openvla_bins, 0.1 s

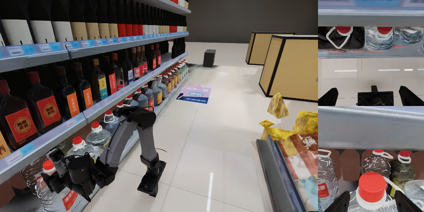R -399 233 617, -89 -19 42, 46 -45 77, 68. L -447 320 240, -47 70 54, 36 -40 84, 92. Camera 718, 0 -90 -43

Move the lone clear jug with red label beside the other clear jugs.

126 128 129 128 129 129 189 128 128 128 128 128 128 255
